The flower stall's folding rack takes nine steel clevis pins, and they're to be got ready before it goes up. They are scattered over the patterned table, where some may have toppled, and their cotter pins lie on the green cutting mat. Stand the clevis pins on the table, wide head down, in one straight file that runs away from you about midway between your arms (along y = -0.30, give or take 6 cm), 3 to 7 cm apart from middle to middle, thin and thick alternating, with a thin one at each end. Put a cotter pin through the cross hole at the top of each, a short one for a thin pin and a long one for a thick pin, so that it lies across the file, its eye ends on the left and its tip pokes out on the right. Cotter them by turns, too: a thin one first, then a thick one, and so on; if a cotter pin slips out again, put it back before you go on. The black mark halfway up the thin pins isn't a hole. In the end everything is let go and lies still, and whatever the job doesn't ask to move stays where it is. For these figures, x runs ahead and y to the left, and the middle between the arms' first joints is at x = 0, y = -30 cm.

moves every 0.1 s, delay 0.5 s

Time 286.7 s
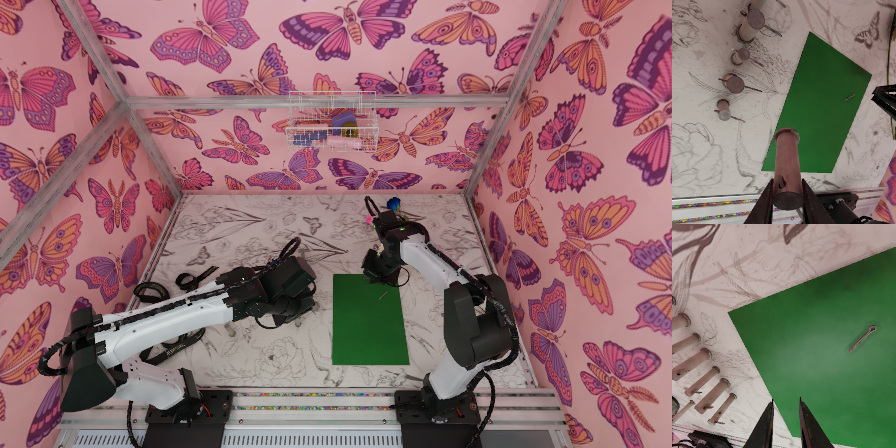C551 R522699360471595508587530460018 L480680331531590530584459536020

R531529499491522484500 L475510473481475515490
R524530498493516488500 L474515469478479515490
R517531497495511492500 L474519464475483514490
R512524496496506494500 L476533472479487513490
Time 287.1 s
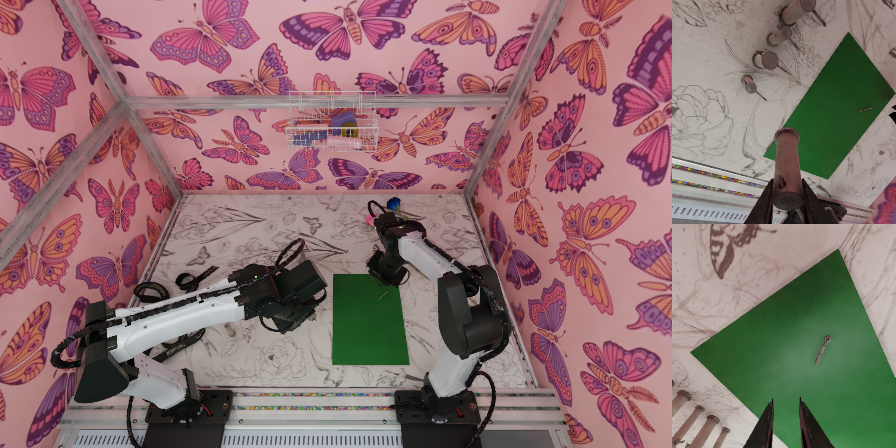C551 R530704361485599505579515441018 L479680326519595524575470559020

R511520492495504496500 L479544482483490512490
R509514492495503496500 L480547488487493512490
R509513491494503496500 L483548496489493510490
R509512489494502496500 L487542501492494508490
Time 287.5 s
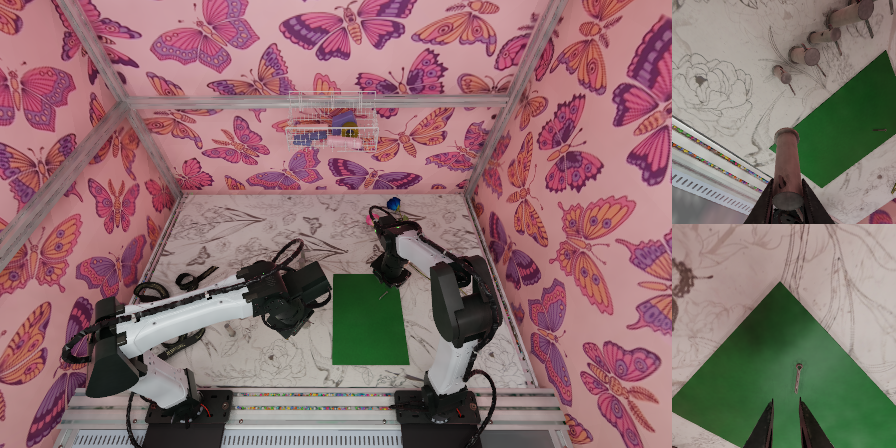C551 R535711363496600503570505429018 L476681321511598514562482576020

R509512489493502496500 L488537501492495507490
R508511489494502497500 L488533501492495508490
R507507491495502498500 L487529500492495508490
R504503494497501499500 L486526499492495508490
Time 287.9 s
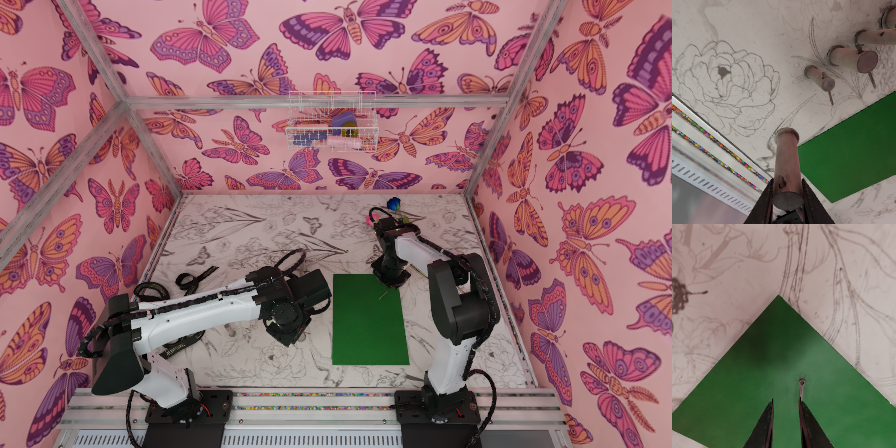C551 R536713364497600504569506428018 L474692320507600506557491582020

R502500497 L484524496492496509490
L483521495491496509490
L482519494491497510490
L481519494491496510490
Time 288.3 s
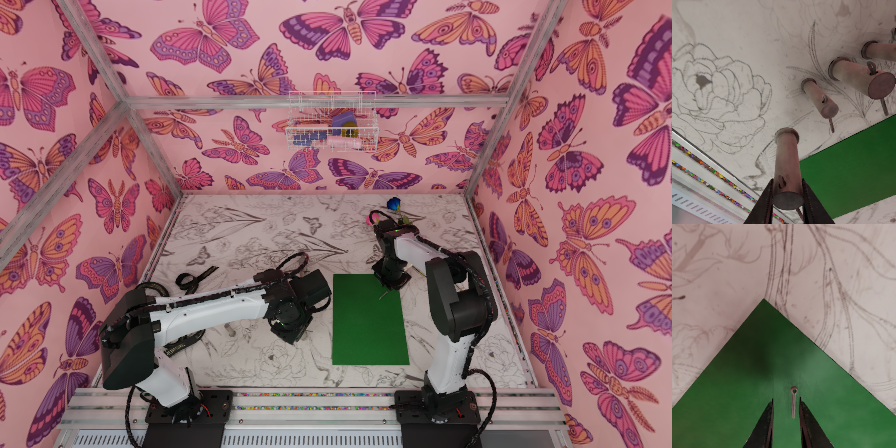C551 R538716362499600500568501426018 L474699324508599507552489584020

L482518494490496510490
L482517493491497510490
L483515491491497510490
L484513489491498509490
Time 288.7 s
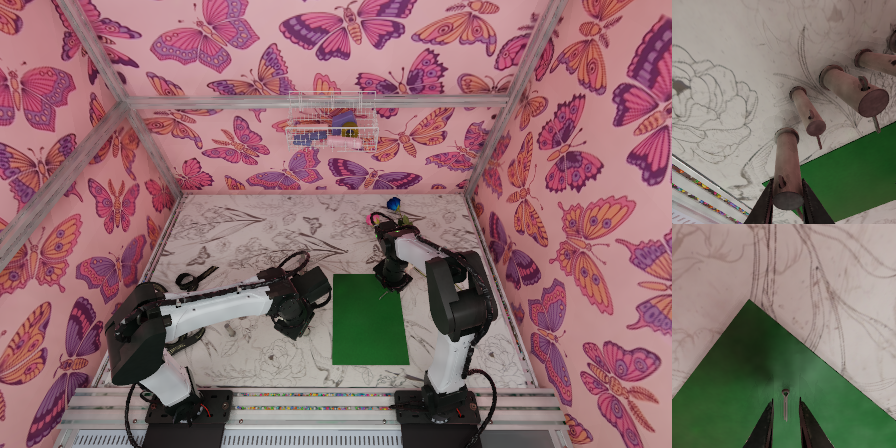C551 R538716361500600499567500426018 L475701327509599508549488586020

L484512487491499509490
L484512487491499509490
L484512487491499509490
L484512487491499509490
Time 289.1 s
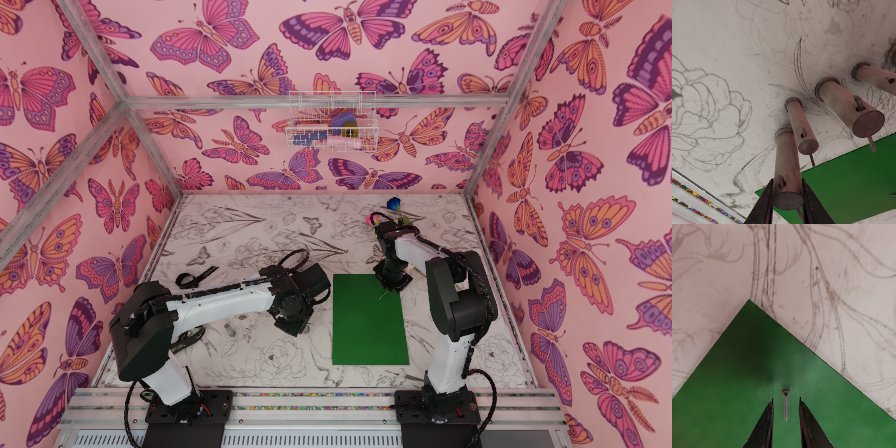C551 R538716361500600499567500426018 L474703330508599508547489588020

L484510487491499509490
L486505488493499507490
L489501490495500505490
L492499493497500504490
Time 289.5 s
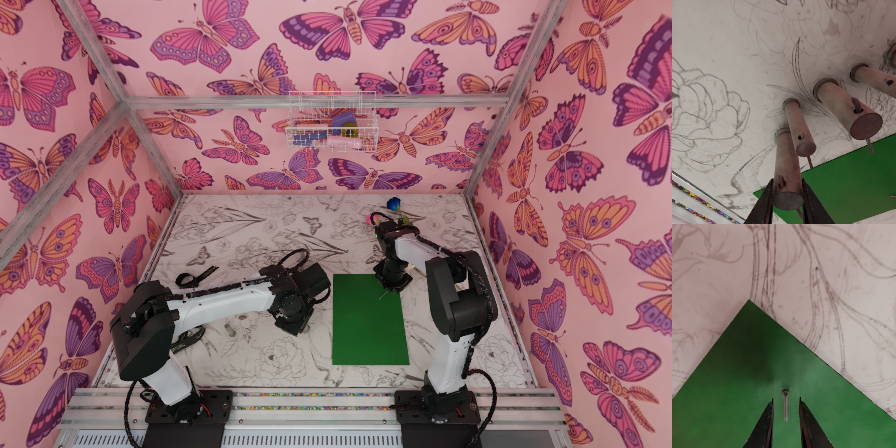C551 R538716361500600499567500426018 L474704330508599508547489588020

L495499496
L497499498
hold
L501499501
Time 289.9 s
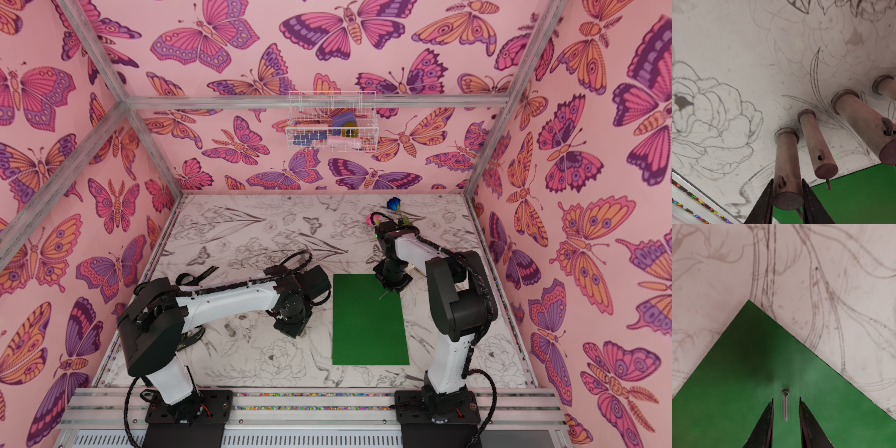C551 R538716361500600499567500426018 L471706328502600502546497588020

L502499502
L502499501
hold
hold
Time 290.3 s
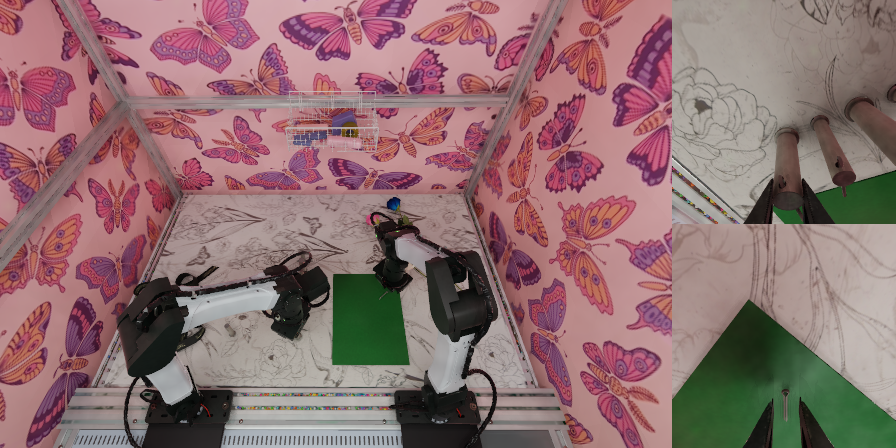C551 R538716361500600499567500426018 L470706326500600500546500589020

hold
R500504500 L500504500
R500507500 L499506499499500501490
R500509500 L499506499
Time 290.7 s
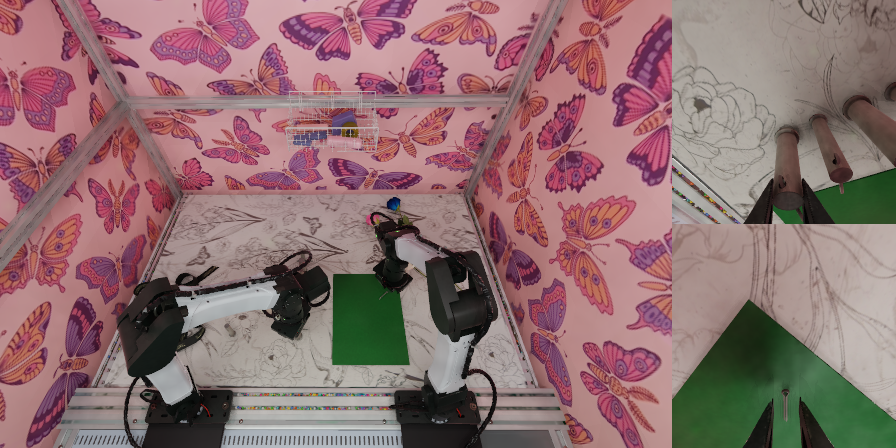C551 R538716361500600499567500426018 L470706327500600500546500589020

R500509500 L499506499
R499507501 L499504500499500501514
R499504501 L500503500499500501513
R500503501 L500503499499500501512
R500503500 L499504499
R500503500 L498503499
R500502500 L498503499
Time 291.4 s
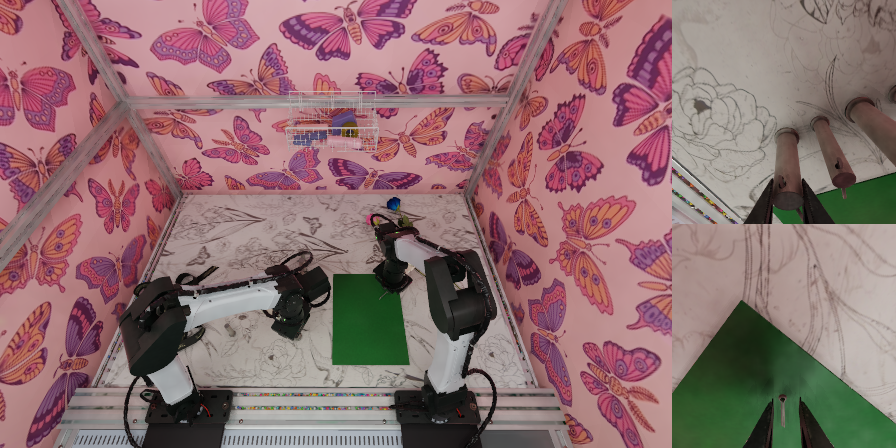C551 R538717361500600498567499426018 L470707326499600500546501589020

L501487501503500496500
L503472502507500491500
L505463503509500488500
L503453503511503485500
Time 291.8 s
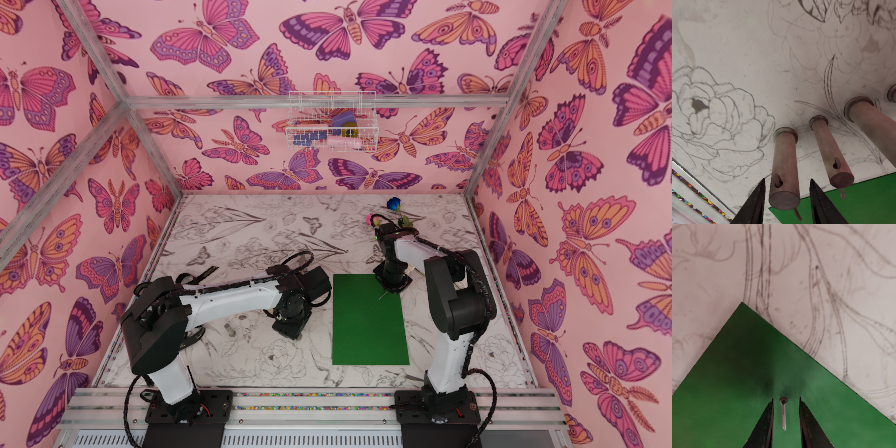C551 R538718361500600499567499426018 L470707327499600500546501589032

L499451502511505485500
L497464501508505489500
R500502500 L490478500506513496500
R500504500 L484491500504519502500
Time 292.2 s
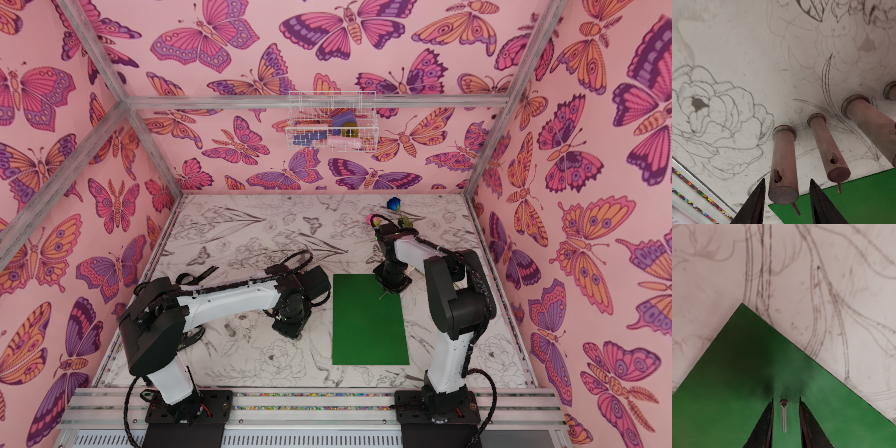C551 R538718361499600499567500426018 L471703327504600503546495589032

R500505500 L480497500503525505500
R500505500 L479498499503528505500
R499503501 L478497498503530505500
R499502501 L479497497503531505500
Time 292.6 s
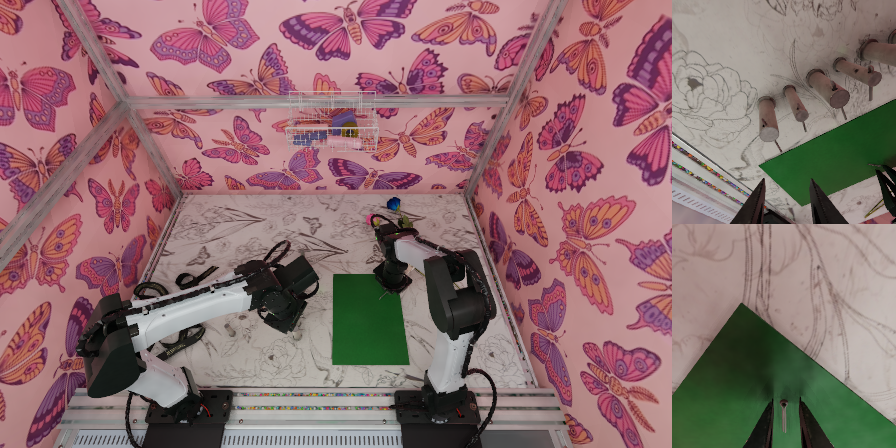C551 R538718361499600499567500426018 L471690328517598512548481586032

R499502501 L479497497503531506500
R499502501 L478498498502531506500
R499502501 L478498498502531505500
R499502501 L477498498502531505500
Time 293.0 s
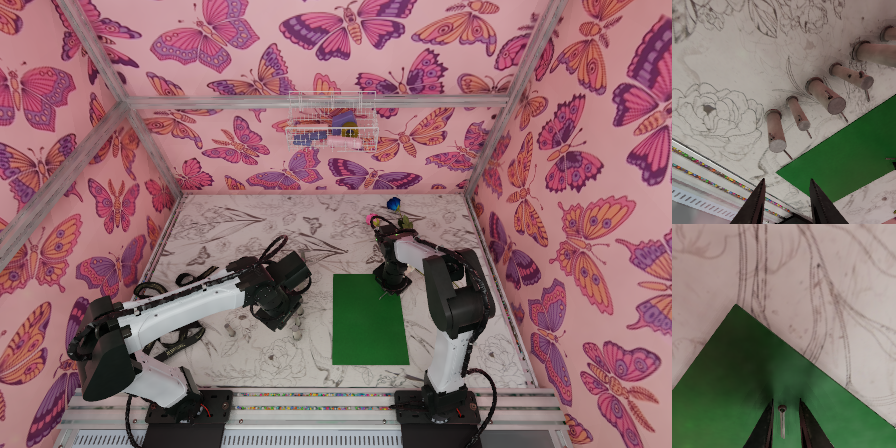C551 R538719361500600498567499426018 L466691329513599509566484573032

R500502501 L478498497501532505500
R500502501 L478498497501532505500
R499502501 L478498498501532505500
R500502501 L477499498501532505500
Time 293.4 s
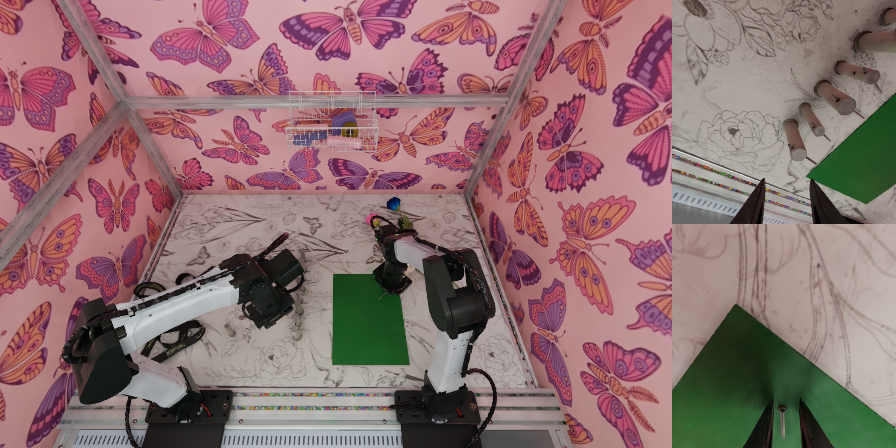C551 R538719361500600498567499426018 L460691329509599506584489553032

R500502501 L477498498500532504500
R500502501 L477498498500532504500
R499502501 L477498499500532504500
R499502501 L478499498500533504500
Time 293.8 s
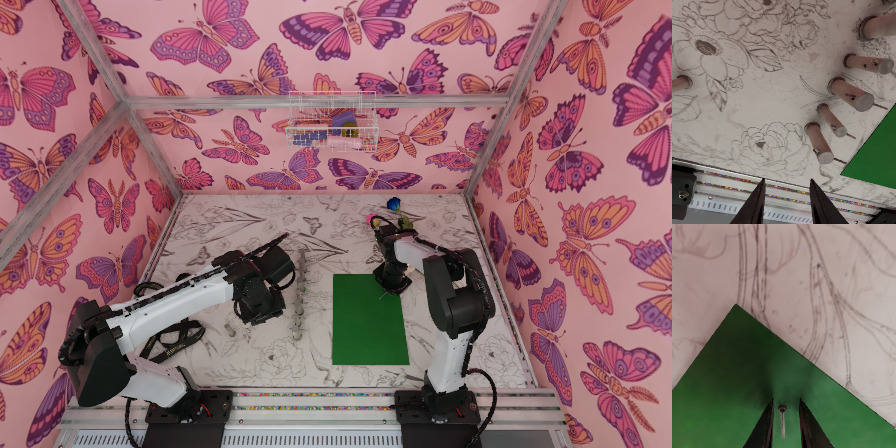C551 R538719361500600498567499426018 L454691329505600503596494529032

R500502501 L477499498500533504500
R500502501 L477499498499532505500
R499502501 L476498499499532505500
R499502501 L476498500499532505500
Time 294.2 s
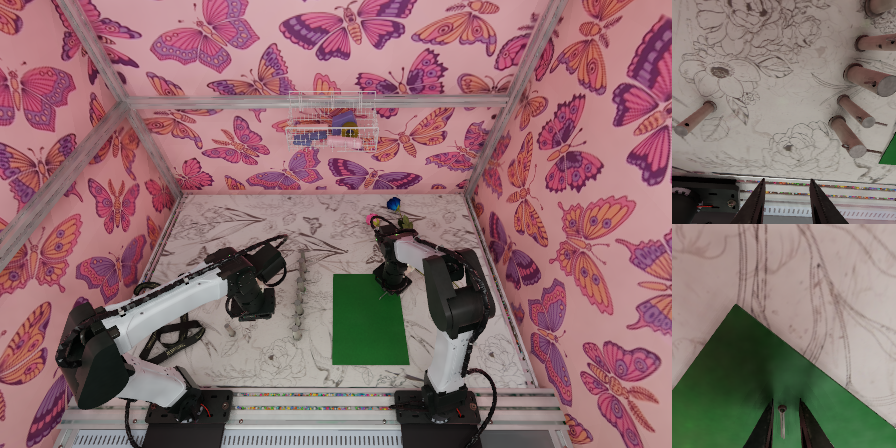C551 R538719361500600498567499426018 L448691329502600500600498502032

R500502501 L475499500499532504500
R500502501 L475499499499532504500
R499502501 L475499499498532504500
R500502501 L476499499498533504500
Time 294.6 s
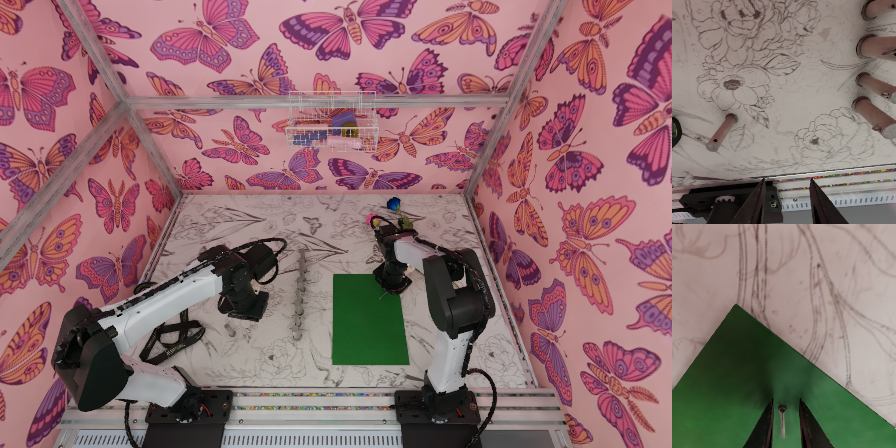C551 R538719361500600498567499426018 L442691328498600496597501475032

R500502501 L476500499497533503500
R499502501 L476501498497533503500
R499502501 L476502498497532503500
R500502501 L477503498497532503500
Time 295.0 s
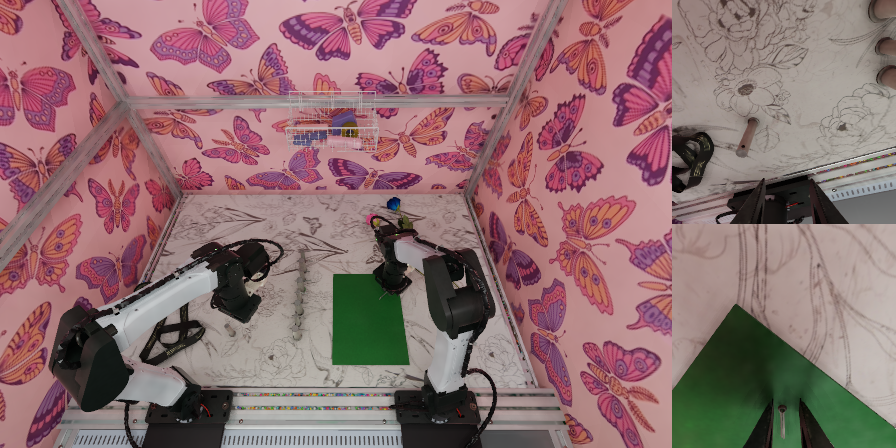C551 R538719361500600498567499426018 L436691329494600494586502450032

R500502501 L481508499498526503500
R500502501 L486512499499520502500
R500502501 L491513500500514501500
R500502501 L495512504502510500500
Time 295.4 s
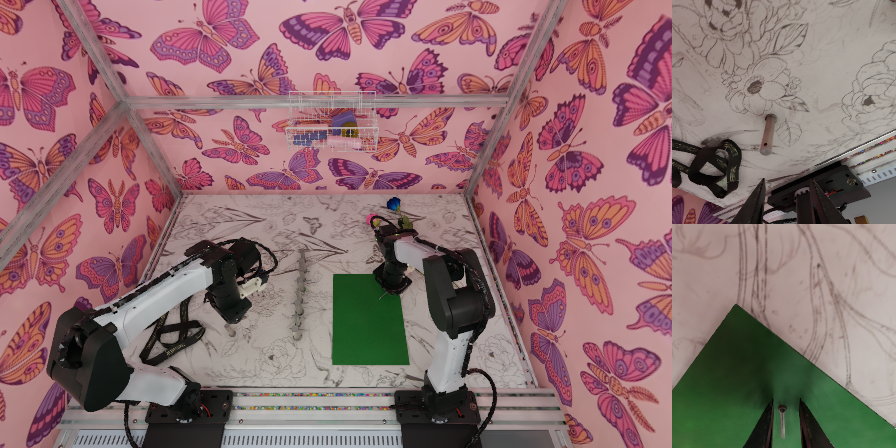C551 R538719361500600498567499426018 L430692329490599491569501428032

R499502501 L496511506503508500500
R500502501 L497511506503506500500
R500502501 L496511505503506500500
R500502501 L496511505502505500500
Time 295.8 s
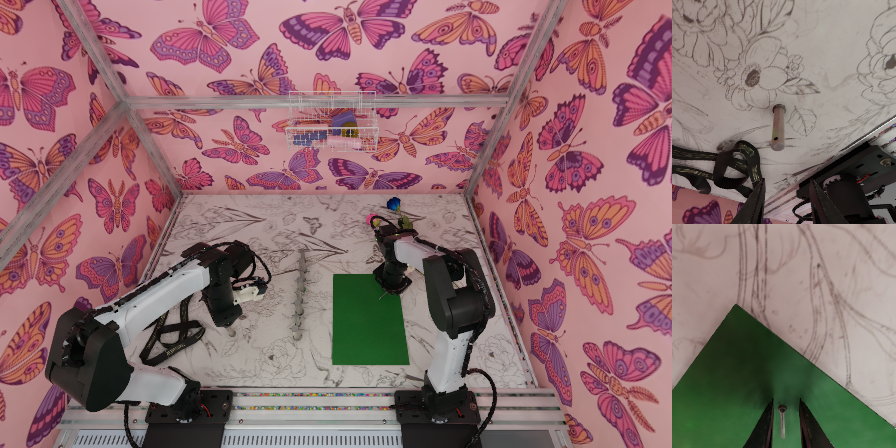C551 R538719361500600498567499426018 L425695327485598488554498416032

R500502501 L496510504502505500500
R500502501 L497507504502504500500
R500502501 L498505504502503501500
R500502501 L498503504502502501500
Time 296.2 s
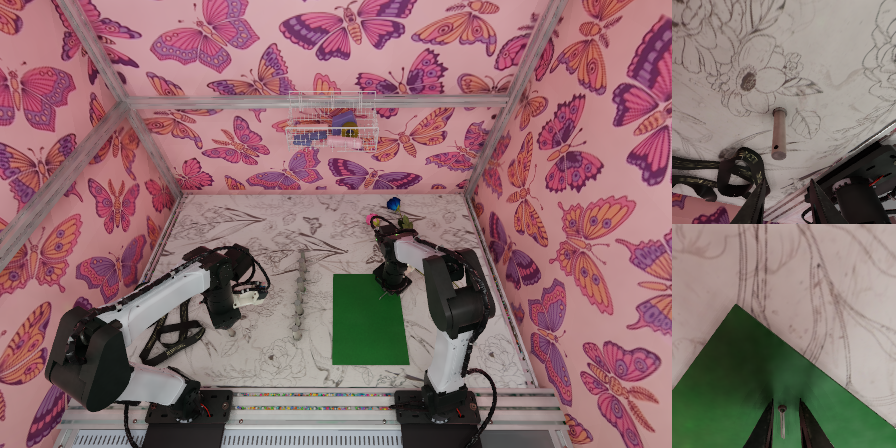C551 R538719361500600498567499426018 L425698327485598489550498413032

R500502501 L498503503502502501500
R500502501 L498502503502502501500
R500502501 L498502502
R500502501 L499501502
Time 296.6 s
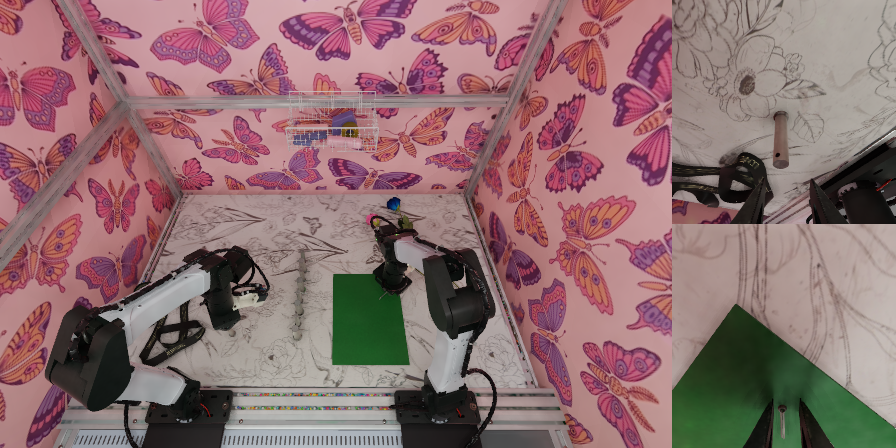C551 R538719361500600498567499426018 L424700327486598489548498412032

R499502501
R500502501
R500502501
R500502501
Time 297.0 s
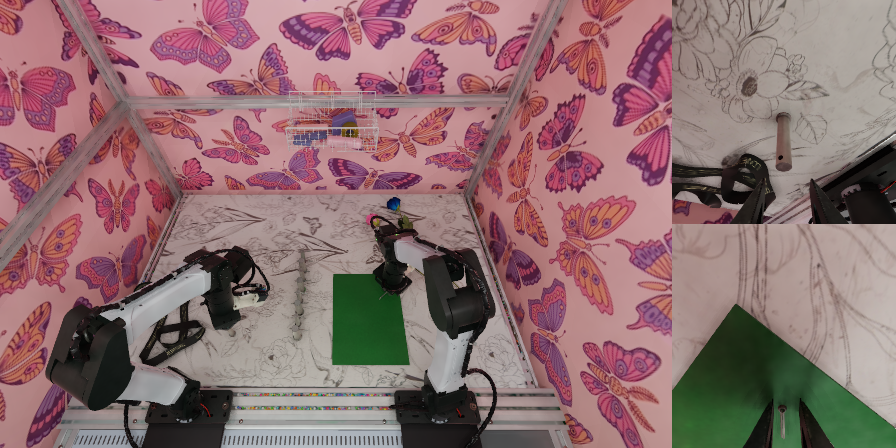C551 R538719361500600498567499426018 L424700328485598490547499412032

R499502501
R500502501
R500503501 L499508499500494499500
R500504501 L497516498500488499500
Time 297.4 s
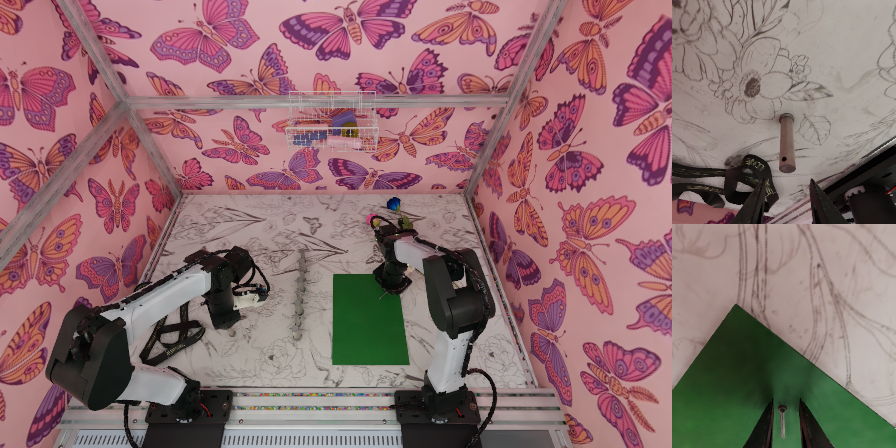C551 R538719361500600498567499426018 L424701329484598491546500411032

R499504501 L497520498500488499500
R500504501 L499519500501491499500
R500504501 L503513502501494499500
R500504501 L503507503501496498500
R500504501 L503503503501497498500
R500504501 L503502502500497499500
R500504501 L503502500
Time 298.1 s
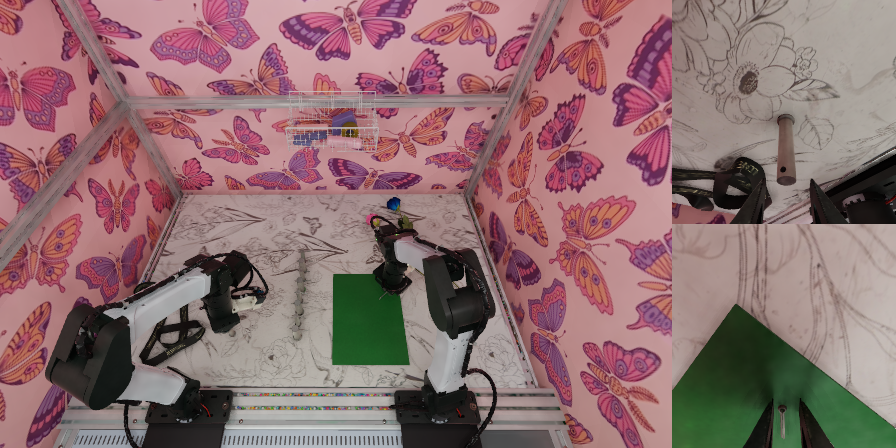C551 R538719361500600498567499426018 L422706327484598490552500415032

R500503501 L502502500
R500504501 L502501500
R500504501 L502500500
R500504501500500500482 L502500500500499499468
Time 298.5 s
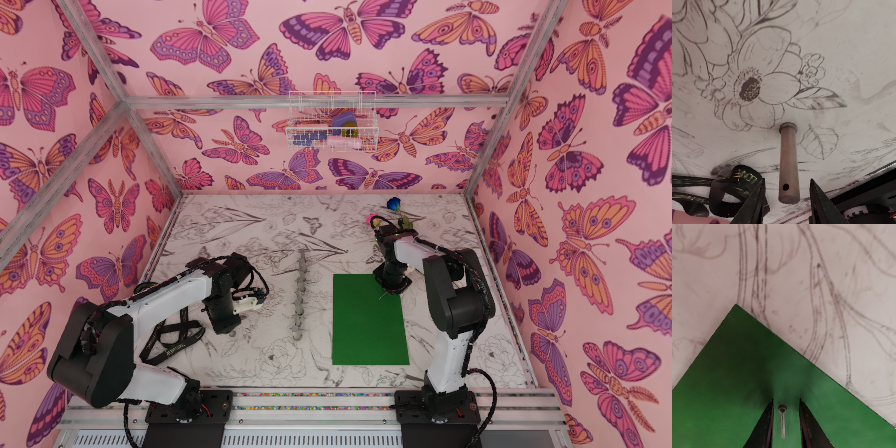C551 R538719361500600498567499426018 L422707328485598491553501415032

R499504501500500500482 L501500500500500499468
R500504500500500499495 L501500500500500499487
R501503500 L501500500500500500487
R501503500 L501500500500500500487
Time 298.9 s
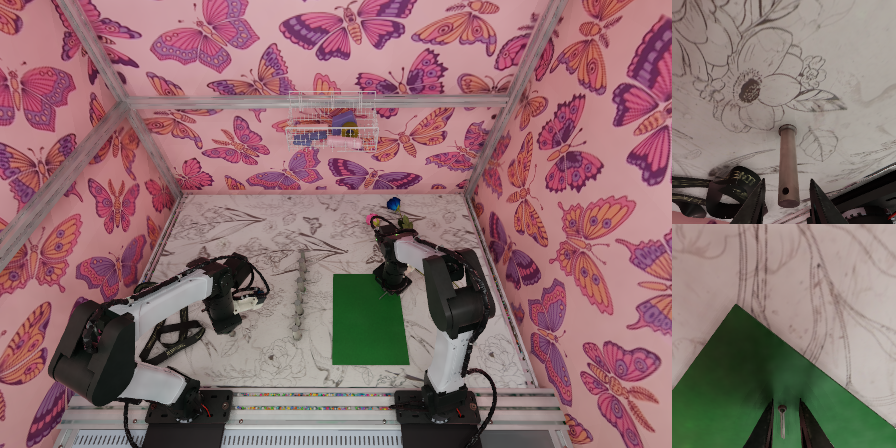C551 R538719361500600498567499426018 L422707328485598490555500416032

R501503500
R501480500 L502480501501499499490
R501457499 L504459502
R494443500501495504497 L516444506505494495490
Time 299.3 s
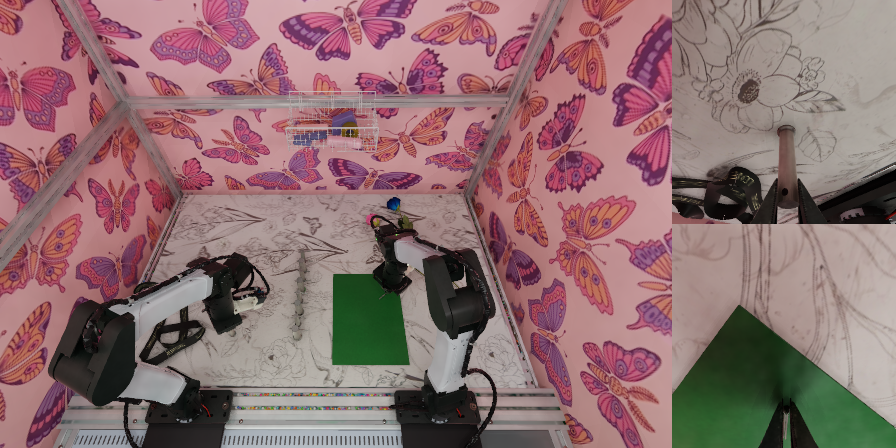C551 R538719361499600499567500426005 L423707328485598490555500417014

R486433502504491508497 L525438507508490491490
R480441500505487512497 L528446502508488490490
R478454496504485513497 L527454499505487490490
R478467495503486512497 L523462499504487492490
R474469497505484514497 L526467502505486490490
R469464500509482516497 L531470506507485488490
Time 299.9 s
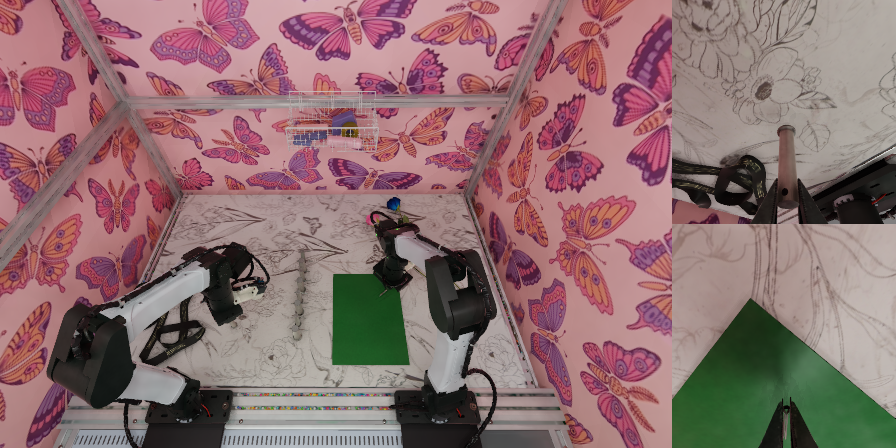C551 R537710363497600500569502428005 L427695332491599495559502419014

R466459503512480519497 L536477509508483485490
R463456505515479520497 L540482513509482484490
R463457506516479520497 L542487516510481482490
R462458507517479521497 L545488520511481480490
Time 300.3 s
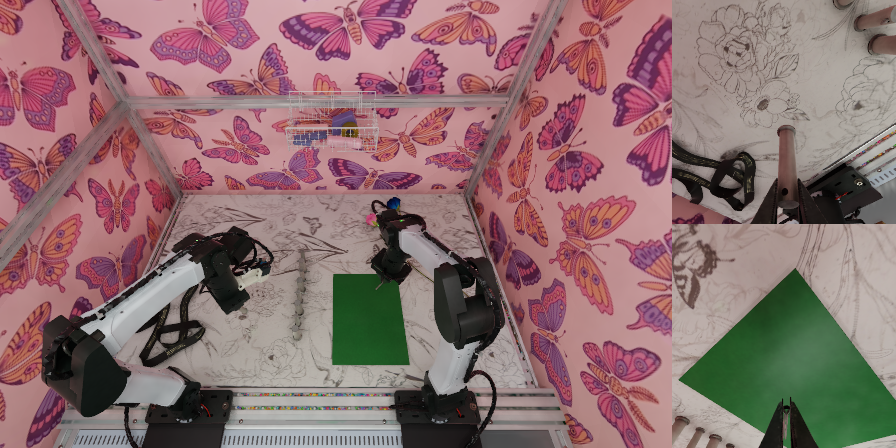C551 R532704361487599499577510437005 L436683334501600501568500427014

R461458507518479521497 L546488522512481479490
R461458506519480521497 L546490522511482479490
R461457505520480521497 L546490522510482478490
R462458503520480521497 L547489523510482477490
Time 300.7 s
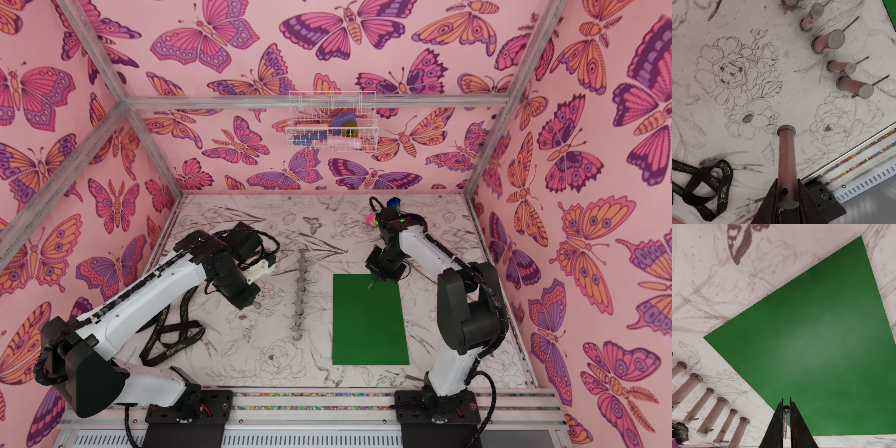C551 R524698361471596503584527452005 L446680335512599506578494438014

R462458502520481520497 L548491525510483476490
R462457502521481520497 L549492525510483475490
R462455502523482520497 L550494526510484475490
R462452503524483521497 L552495527509484474490
